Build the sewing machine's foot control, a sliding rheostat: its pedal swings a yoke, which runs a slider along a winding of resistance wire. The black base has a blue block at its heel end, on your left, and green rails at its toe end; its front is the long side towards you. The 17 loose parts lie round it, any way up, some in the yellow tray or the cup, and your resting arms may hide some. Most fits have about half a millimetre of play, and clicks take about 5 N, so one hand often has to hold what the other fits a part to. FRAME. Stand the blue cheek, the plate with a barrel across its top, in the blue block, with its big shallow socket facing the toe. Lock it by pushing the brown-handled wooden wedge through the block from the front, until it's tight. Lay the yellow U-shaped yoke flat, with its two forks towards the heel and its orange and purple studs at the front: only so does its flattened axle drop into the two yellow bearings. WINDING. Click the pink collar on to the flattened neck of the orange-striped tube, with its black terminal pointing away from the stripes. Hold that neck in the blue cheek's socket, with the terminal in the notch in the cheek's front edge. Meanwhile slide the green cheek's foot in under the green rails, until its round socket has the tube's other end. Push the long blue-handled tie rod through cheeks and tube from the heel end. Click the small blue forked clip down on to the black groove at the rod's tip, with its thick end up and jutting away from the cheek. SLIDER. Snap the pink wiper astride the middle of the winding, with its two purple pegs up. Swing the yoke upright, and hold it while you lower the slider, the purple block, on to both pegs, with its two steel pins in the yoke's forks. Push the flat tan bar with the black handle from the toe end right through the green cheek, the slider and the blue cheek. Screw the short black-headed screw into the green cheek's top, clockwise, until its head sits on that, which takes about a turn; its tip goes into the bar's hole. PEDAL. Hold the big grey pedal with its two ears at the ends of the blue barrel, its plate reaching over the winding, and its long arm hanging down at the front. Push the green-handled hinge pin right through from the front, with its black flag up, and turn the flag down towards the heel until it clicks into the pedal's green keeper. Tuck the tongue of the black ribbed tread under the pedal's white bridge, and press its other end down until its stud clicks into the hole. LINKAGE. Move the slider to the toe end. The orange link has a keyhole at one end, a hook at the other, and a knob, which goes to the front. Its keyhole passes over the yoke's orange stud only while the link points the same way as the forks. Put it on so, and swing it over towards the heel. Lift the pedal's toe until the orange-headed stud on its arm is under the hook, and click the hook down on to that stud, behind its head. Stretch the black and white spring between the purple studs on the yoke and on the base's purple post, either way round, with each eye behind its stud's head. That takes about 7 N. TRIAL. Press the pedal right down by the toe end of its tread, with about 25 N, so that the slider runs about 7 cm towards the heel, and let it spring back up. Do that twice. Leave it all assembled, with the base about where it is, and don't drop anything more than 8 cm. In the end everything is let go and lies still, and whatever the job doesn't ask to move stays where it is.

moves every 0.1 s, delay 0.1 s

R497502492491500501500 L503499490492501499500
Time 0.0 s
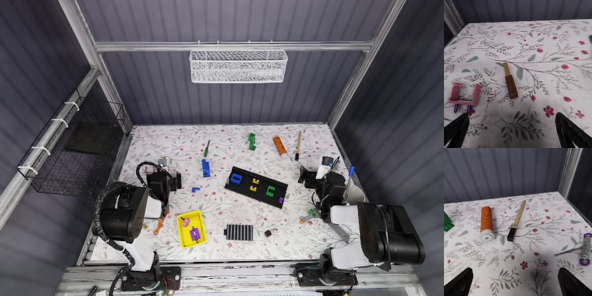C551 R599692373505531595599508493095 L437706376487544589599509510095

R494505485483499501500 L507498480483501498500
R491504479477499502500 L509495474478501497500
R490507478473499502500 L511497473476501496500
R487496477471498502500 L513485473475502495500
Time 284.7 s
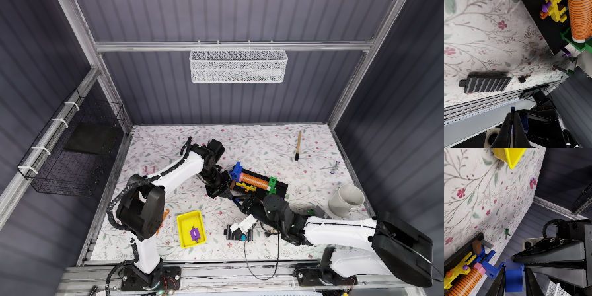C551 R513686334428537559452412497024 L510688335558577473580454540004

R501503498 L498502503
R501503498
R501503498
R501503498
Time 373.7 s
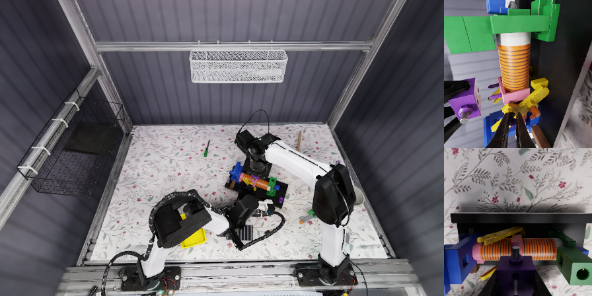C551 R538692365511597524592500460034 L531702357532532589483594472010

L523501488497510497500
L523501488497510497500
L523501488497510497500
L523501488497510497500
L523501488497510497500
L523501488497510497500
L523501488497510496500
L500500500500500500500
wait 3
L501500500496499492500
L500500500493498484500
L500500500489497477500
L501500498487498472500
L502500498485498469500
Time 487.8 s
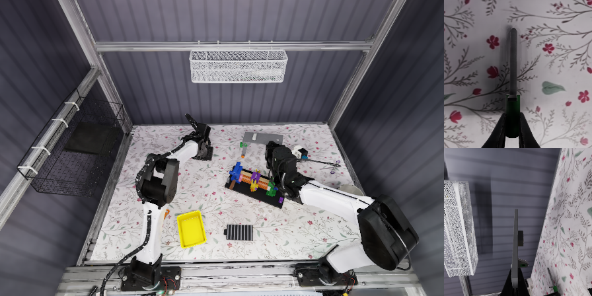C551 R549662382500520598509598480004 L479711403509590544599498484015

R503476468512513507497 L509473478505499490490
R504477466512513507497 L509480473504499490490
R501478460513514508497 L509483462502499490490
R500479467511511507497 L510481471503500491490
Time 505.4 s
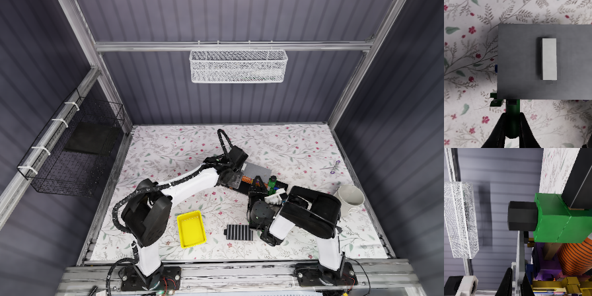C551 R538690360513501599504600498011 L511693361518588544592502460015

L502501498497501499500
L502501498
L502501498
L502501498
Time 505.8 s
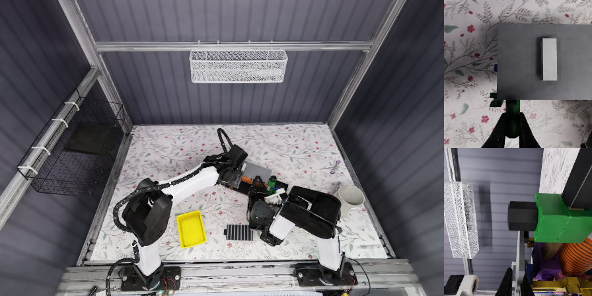C551 R538690360513501599504600498011 L511693361518589543592500460015

L502501499
L501501499
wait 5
L501501499500501500517
L501501499500501500517
L497504497499500502511
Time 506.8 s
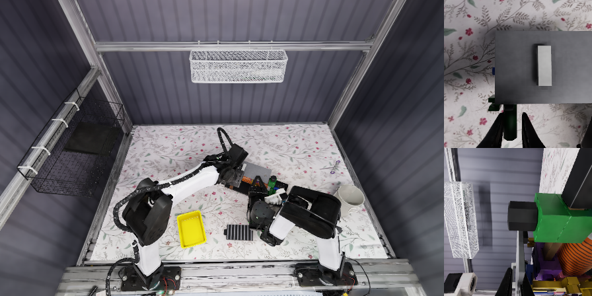C551 R538690360513501599504600498011 L513691363522587544591498459026

L487514490495500507500
L484517487494499508500
L485517487494499508500
L486508489501501508500
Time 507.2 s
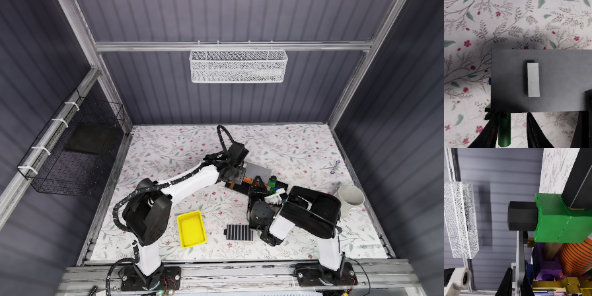C551 R538690360513501599504600498011 L514690364524586546591496459032

L487496493509502507500
L492490497517503506500
L499484502524504503500
L503482506528504502500
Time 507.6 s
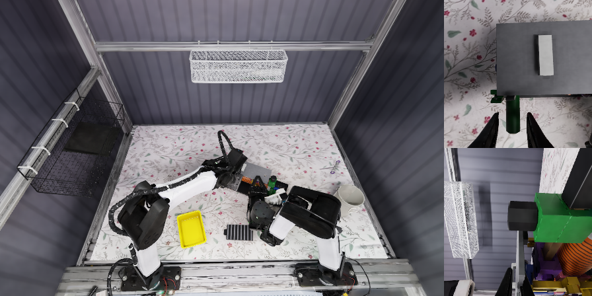C551 R538690360513501599504600498011 L510693360518585549590506456032

L504482508529504501500
L503482509530503501500
L503480509531502500500
L503478508531500499500
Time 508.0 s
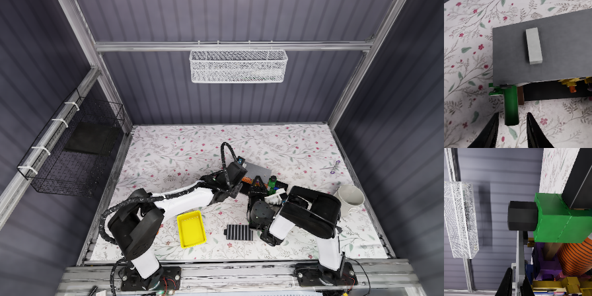C551 R538690360513501599504600498011 L509693358518574565586520453032

L504475507531499498500
L504477506526498497500
L503480505520498497500
L502483505515498497500
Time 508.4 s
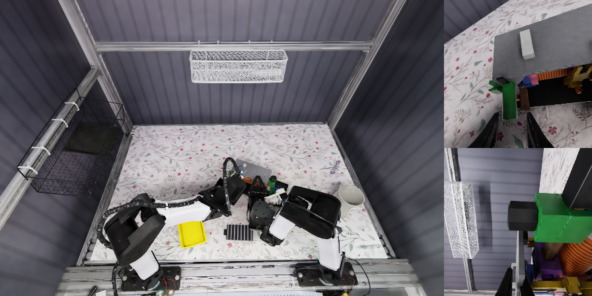C551 R538690360513501599504600498011 L509694357518558579584533456032

L501486503512498497500
L500491501509499498500
L500494498508499499500
L500495499507499499500
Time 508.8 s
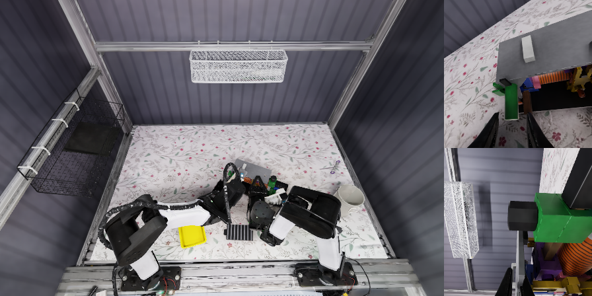C551 R538690360513501599504600498011 L509693357518552584584537459032

L501494500506499498500
L501493501505499498500
L501493502504499498500
L501494501503499498500
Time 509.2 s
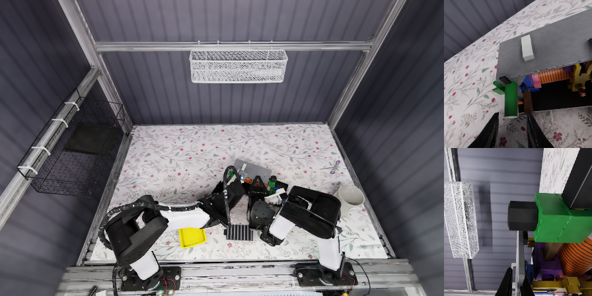C551 R538690360513501599504600498011 L509693357518549585583538460032

L501495501503499498500
L500495501503499498500
L500495501
L500496500
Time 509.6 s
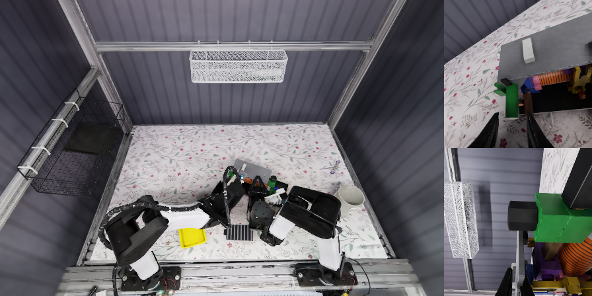C551 R538690360513501599504600498011 L509692357518548586584538461032

L501497500
L501498500
hold
hold
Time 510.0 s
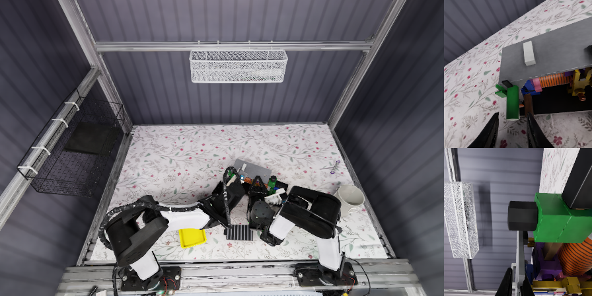C551 R538690360513501599504600498011 L510692357518546587584538462032

hold
L501501504499500498500
L502503507498500497500
L503504509498501496500
L505505510498501495500
L506505509498501496500
L505507508498501497500
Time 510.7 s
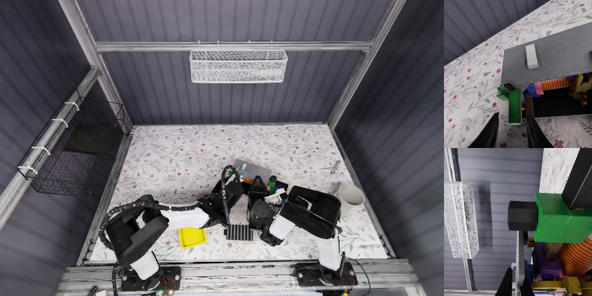C551 R538690360513501599504600498011 L509691358519546587585536462032

L505507509498501498500
L504507510
L504506508
L506503506
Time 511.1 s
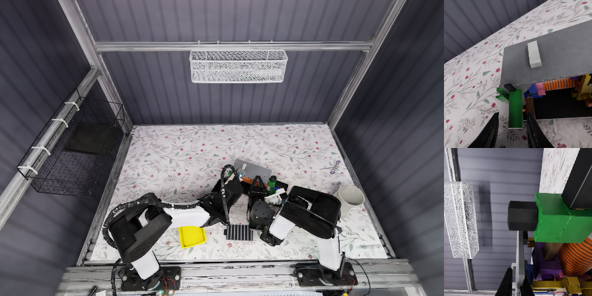C551 R538690360513501599504600498011 L509693360519547587585536462032

L506501505
L506501504
L506501504
L505501504
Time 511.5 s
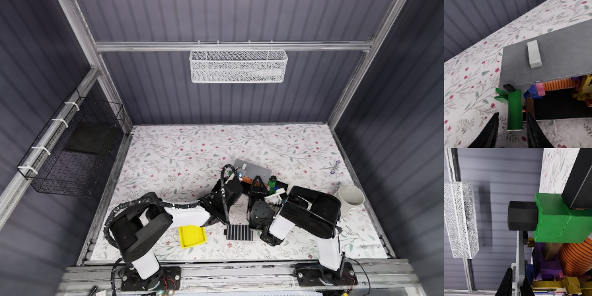C551 R538690360513501599504600498011 L509694360519547586585535462032

L504500503
L502499502
hold
hold
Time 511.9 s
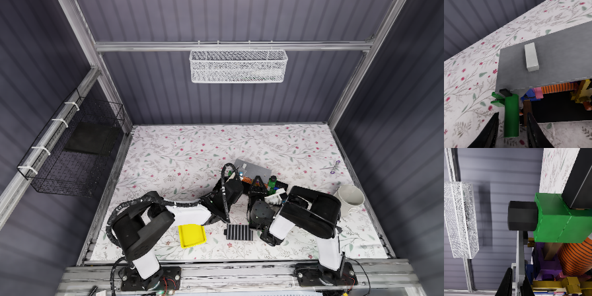C551 R538690360513501599504600498011 L510694361521547586585534461032

hold
hold
R500500500500500500490 L500500500499499500468
R500500500500500500490 L500500500499499500468
L500501499499499500485
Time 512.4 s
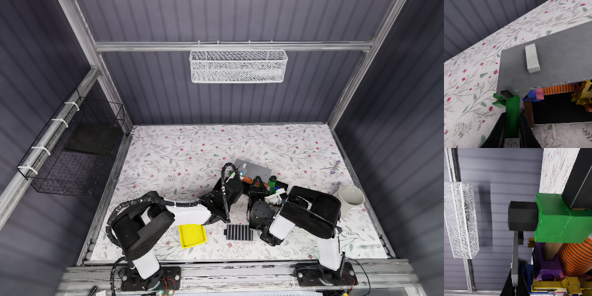C551 R538689360513501599504600499004 L510694361520547586586534461016

L500501499499500500485
L500501499500500500485
L500500499
L501499500501501500490
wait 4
L503499499497501492490
L506499498494502484490
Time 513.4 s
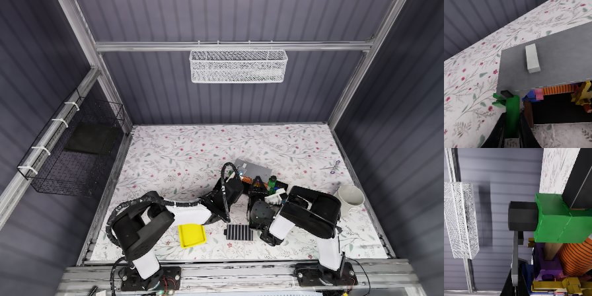C551 R538689360513501599504600499004 L510694361520547586586533461016

L506498498491502477490
L506498497489503472490
L506497498488503469490
L507496498487503468490
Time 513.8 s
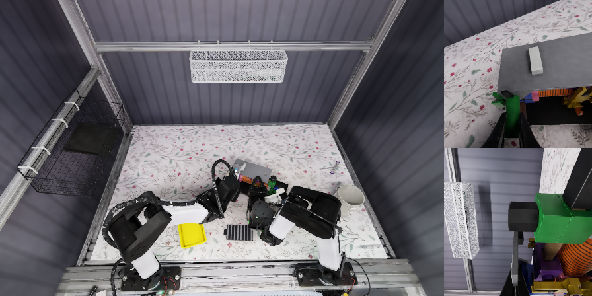C551 R538689360513501599504600499004 L511694361528549583590516460016

L507495498487503468490
L507494498488503468490
L507494498488503468490
L507493498488503468490
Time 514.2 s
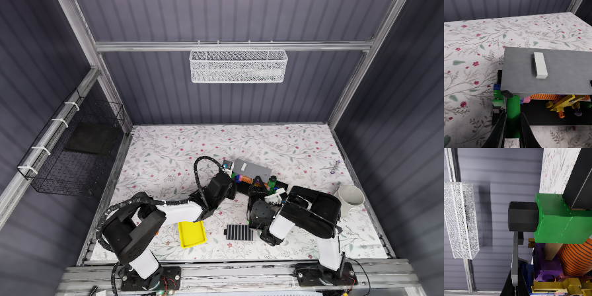C551 R538689360513501599504600499004 L511694361541550576591486460016

L507492498489503468490
L506492498489503469490
L506491499490503469490
L506490499490503470490
